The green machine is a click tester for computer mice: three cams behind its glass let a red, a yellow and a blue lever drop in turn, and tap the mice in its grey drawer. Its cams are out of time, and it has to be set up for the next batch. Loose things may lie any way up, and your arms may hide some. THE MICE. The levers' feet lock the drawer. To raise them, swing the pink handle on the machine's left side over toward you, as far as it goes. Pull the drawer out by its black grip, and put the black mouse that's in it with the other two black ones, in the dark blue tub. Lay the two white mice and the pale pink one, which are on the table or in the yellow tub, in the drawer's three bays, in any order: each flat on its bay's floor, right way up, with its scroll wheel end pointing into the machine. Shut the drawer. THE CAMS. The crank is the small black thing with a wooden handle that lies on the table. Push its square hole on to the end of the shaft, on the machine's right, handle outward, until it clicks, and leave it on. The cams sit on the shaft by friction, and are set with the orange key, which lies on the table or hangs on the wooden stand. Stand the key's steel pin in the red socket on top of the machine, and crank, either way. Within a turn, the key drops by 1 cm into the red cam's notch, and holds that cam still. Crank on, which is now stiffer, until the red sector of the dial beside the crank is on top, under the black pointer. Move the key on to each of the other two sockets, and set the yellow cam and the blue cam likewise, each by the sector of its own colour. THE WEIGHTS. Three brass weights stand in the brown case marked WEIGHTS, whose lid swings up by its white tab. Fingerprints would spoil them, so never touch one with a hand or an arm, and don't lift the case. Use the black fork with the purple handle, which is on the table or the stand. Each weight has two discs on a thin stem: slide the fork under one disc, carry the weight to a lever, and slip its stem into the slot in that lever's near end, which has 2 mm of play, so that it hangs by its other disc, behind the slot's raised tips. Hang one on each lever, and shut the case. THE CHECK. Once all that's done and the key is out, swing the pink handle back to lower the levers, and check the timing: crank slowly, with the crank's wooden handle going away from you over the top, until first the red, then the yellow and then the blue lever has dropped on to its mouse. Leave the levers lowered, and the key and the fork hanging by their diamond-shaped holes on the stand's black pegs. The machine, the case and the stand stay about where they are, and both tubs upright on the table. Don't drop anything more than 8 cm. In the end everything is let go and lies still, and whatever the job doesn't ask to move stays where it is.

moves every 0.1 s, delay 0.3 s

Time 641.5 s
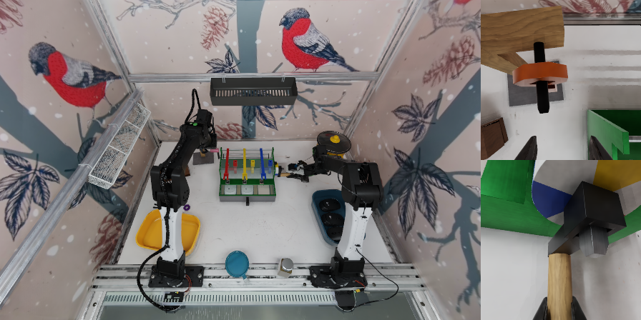C550 R560706398427564522499466594018 L460673417500584554600500501045

L502517465494501501500
L502521466492501501500
L501523469492501501500
L501520476492501501500
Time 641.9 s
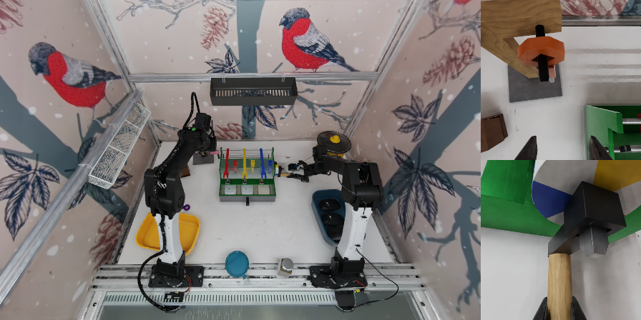C550 R560706398427564522499466594018 L460673412501582558600499500045

L501515481492501501500
L502501491494501501500
L502492497494501501500
L503480499495501501500
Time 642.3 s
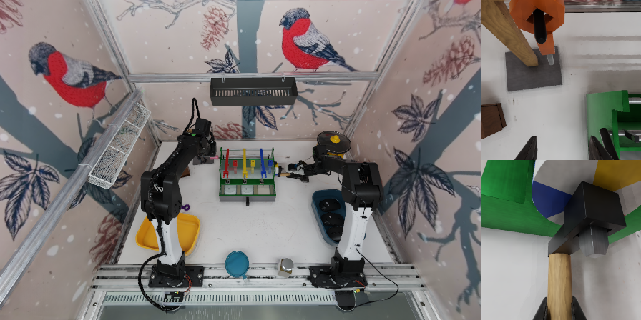C550 R560706398427564522499466594018 L460676408501583555600499500045

L502474498495501501500
L501485491494501501500
L500497488494501501500
L500510486493501501500
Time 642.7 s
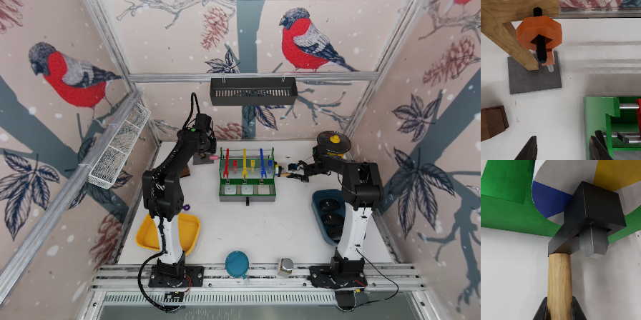C550 R560706398427564522499466594018 L461669411501583556600499500045

L501511488494501501500
L501510491495501501500
L501509491495501501500
L501509492495501501500
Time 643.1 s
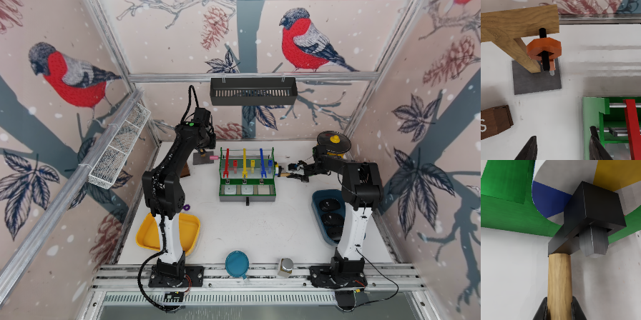C550 R560706398427564522499466594018 L461666410501584555600500500045

L501509492496501501500
L501508493496501501500
L502508493496501501500
L502508493496501501500
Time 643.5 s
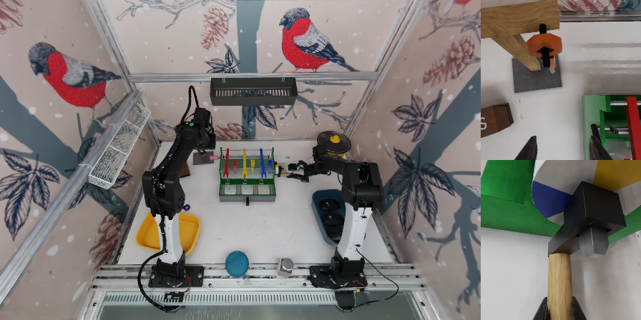C550 R560706398427564522499466594018 L461666410500584554600500500045

L502507494496501501500
L502507494497501500500
L502507494497501500500
L502506494497501500500
L502506494497501500500
L502506494497501500500
L502506494497500500500
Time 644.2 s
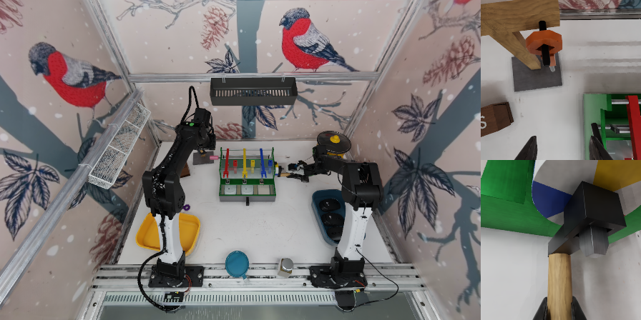C550 R560706398427564522499466594018 L461666409500585553600500500045

L502506494497500500500
L502506494
L502506494
L502506494
L501506495
L501504496
L500501498
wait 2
R500497488 L485500497501499500494
